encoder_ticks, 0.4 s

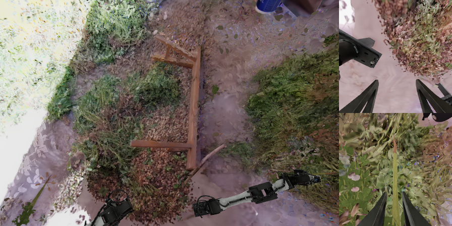R joints -84 153 121 13 0 20, 73 -1080 214, 9 -94 -32, -95 2 -32, 32. L joints -67 69 55 -77 0 -102, 68 201 258, -1 1 -100, 57 -82 -1, 75. Camera 70 -101 1520, 44 -8 -89, -18 -98 0
1087,3791,3427,2197,2048,2277,32,1287,2831,2678,1169,2047,889,75

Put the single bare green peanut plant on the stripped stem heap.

1089,3788,3430,2211,2049,2280,0,1287,2831,2678,1169,2047,889,75
